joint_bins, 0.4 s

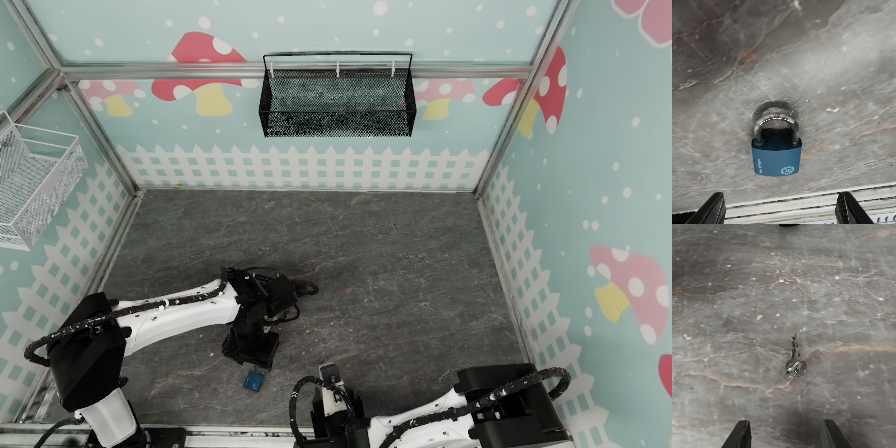R joints 98 73 23 -24 52 73, 105 -94 55, 76 27 -59, 31 -95 -3, 39. L joints -52 104 73 -69 9 -34, 157 70 66, -23 4 -97, -26 -96 2, 58. Camera -104 -107 893, 62 0 -78, 1 -100 1

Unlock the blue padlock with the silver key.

128 126 126 129 127 126 106 128 128 128 128 128 128 158
